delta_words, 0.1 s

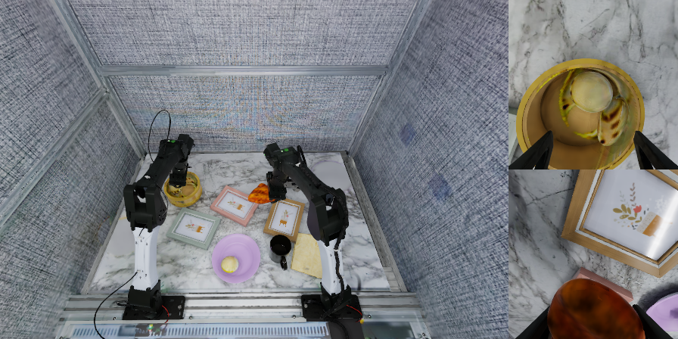R 77 773 525, -12 99 6, 6 7 -100, 74. L -347 780 611, -33 93 16, -8 -20 98, 75. Camera 896, 0 76 65, 100 0 0

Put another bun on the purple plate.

R right 0 close 34 L left 2 down 3 away 1 tipaway 0 open 1
